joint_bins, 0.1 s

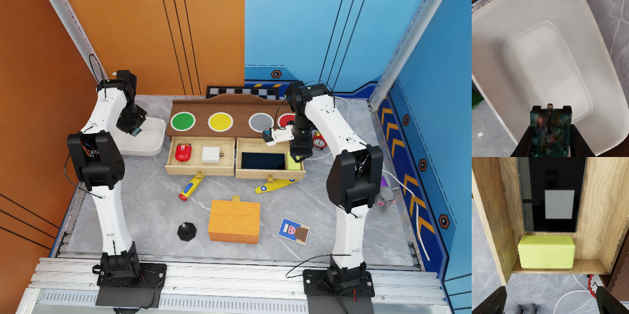R joints 16 120 114 -84 2 -74, 386 -194 145, 0 -3 -100, 100 2 0, 85. L joints 5 130 121 -70 -12 -53, 482 388 111, 16 22 -96, 86 -51 2, 34. Camera -134 -26 905, 54 4 -84, 4 -100 -2

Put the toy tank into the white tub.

128 128 128 128 128 128 226 129 138 138 127 128 130 0
